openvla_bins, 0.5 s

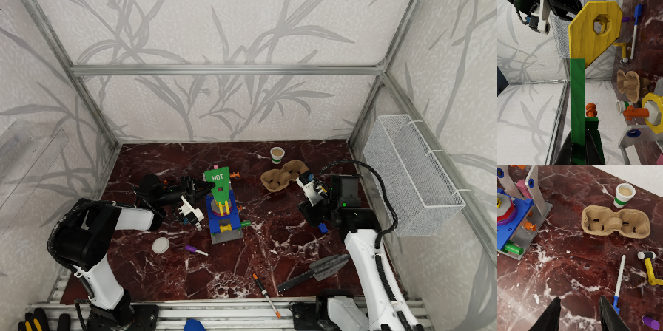R 175 119 785, -36 -2 93, 83 -45 32, 39. L -123 70 830, 97 -21 12, 2 58 82, 10. Camera 892, 0 -63 -78

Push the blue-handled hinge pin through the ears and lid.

138 131 133 141 113 134 106 128 128 129 127 128 129 0
